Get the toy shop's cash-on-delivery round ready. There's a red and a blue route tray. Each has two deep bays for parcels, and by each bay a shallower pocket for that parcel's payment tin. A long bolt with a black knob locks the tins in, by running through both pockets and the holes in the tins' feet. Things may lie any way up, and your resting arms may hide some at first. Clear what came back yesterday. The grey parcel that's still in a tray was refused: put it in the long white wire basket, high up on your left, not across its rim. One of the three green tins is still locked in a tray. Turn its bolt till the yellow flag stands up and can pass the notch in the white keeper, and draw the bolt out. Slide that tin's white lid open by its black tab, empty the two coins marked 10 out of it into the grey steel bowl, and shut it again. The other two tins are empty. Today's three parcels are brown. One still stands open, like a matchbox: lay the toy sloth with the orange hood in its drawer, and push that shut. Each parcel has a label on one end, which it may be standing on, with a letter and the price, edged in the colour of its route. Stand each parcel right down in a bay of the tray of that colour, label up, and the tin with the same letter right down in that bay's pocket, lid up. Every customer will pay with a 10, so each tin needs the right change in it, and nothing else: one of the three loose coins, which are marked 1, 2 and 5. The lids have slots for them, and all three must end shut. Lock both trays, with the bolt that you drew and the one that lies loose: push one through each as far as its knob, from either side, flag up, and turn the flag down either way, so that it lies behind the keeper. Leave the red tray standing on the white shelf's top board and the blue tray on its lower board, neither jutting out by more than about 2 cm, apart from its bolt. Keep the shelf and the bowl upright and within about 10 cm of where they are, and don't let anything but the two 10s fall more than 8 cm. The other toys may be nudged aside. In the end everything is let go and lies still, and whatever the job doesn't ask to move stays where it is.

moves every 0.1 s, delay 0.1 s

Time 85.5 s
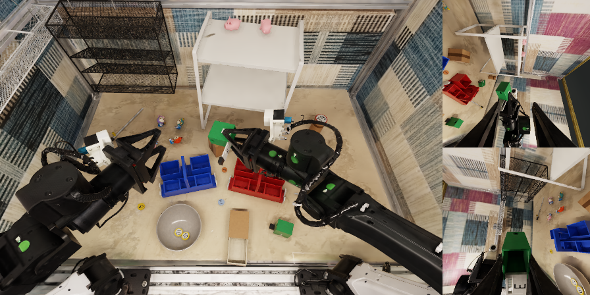C559 R503612325417513555523597510034 L468596313552512585503401512047

R503524469531465467490 L497498496
R502523473532465468490 L501501498498502501500
R500525476532465468490
R498534481531465468490
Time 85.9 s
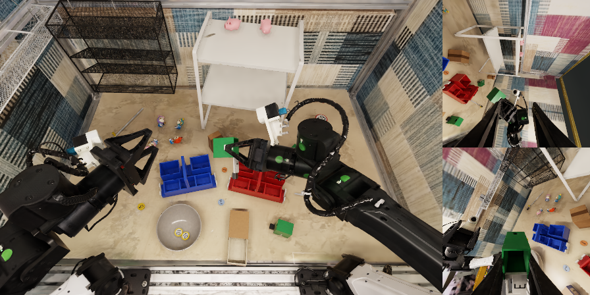C559 R504616318410529533543574553034 L466595312553511584503401512047

R498542484529466467490 L500498500
R496547488529467466490 L500497500
R495548491529467466490 L500498501
R492550495529468466490
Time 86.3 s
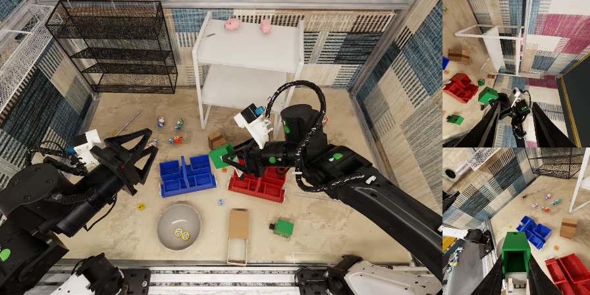C559 R502625319415549519541539583034 L466594312553512584503401512047

R490553498529468465490 L500500500
R487557502529469465490
R486559506529470464490 L500500500
R483562508528471465490
